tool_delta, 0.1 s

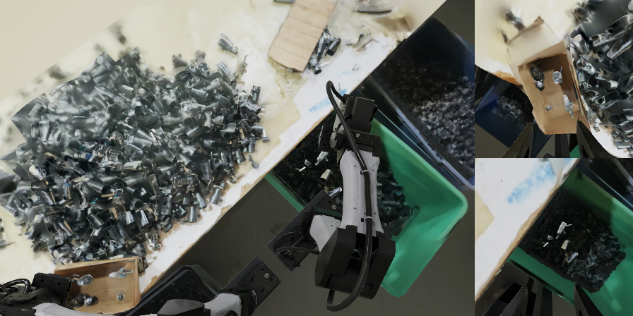R 259 918 242, 8 95 30, 98 -3 -17, 43. L -381 793 -130, -21 98 3, 19 2 98, 42. Camera 993, 0 98 21, 100 0 0

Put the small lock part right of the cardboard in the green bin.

R507500496500502500501 L500500500500500500499
